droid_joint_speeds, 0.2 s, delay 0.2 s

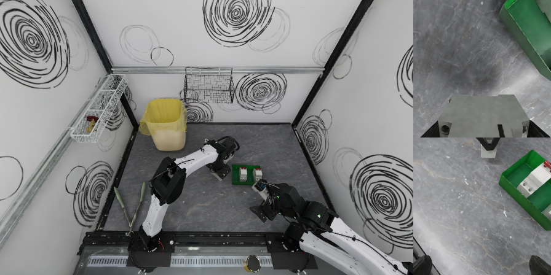R joints 45 31 33 -51 0 0, 136 -165 141, 46 47 -76, 71 -70 0, 90. L joints -44 121 100 -62 -2 -1, 315 1 79, 12 -8 -99, -69 -72 -2, 72. Camera -130 64 888, 65 0 -76, 0 -100 0

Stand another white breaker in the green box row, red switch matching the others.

[0.00, 0.00, 0.00, 0.00, 0.00, 0.00, 0.03, -0.04, 0.21, 0.47, -0.20, 0.12, 0.67, 0.66]
